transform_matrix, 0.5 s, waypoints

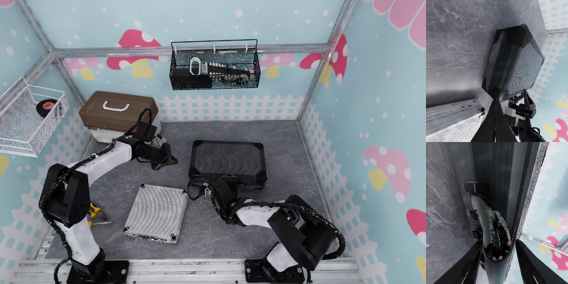R 317 -163 81, 85 -9 -53, 53 1 85, 57. L 387 61 131, 19 -63 -75, 23 -71 66, 0. Camera -127 -100 892, 63 0 -78, -1 -100 -1
right matrix: 0.072 0.530 0.845 0.317 0.996 0.013 -0.092 -0.163 -0.060 0.848 -0.527 0.081; gripper: 0.057
left matrix: 0.954 0.232 0.189 0.387 0.299 -0.713 -0.634 0.061 -0.013 0.662 -0.750 0.131; gripper: 0.000

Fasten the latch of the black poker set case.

right matrix: 0.069 0.509 0.858 0.327 0.997 -0.018 -0.070 -0.156 -0.020 0.860 -0.509 0.091; gripper: 0.058
left matrix: 0.954 0.232 0.190 0.387 0.300 -0.712 -0.635 0.061 -0.012 0.663 -0.749 0.132
